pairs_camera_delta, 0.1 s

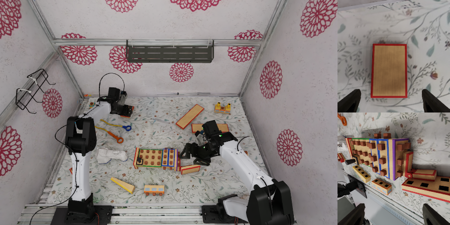R 94 216 796, -59 48 65, 80 41 43, 83. L -283 -7 1096, 13 15 98, 98 14 -15, 87. Camera 890, -1 -63 -77

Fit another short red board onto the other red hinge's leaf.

R: position x=+0 y=+0 z=+0 grip=-1 | L: position x=-3 y=+3 z=+3 rotation rx=-1.4 ry=-0.6 rz=+0.5 grip=+1
